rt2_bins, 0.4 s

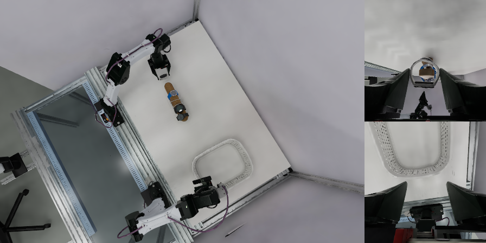R 257 -348 211, 55 -9 -83, -16 -99 0, 85. L 382 327 80, -5 -37 -93, 99 -16 1, 64. Camera 246 -106 1397, 7 10 -99, 86 -51 1

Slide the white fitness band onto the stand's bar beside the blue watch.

0 128 128 128 128 128 128 0 130 127 120 127 130 129 105
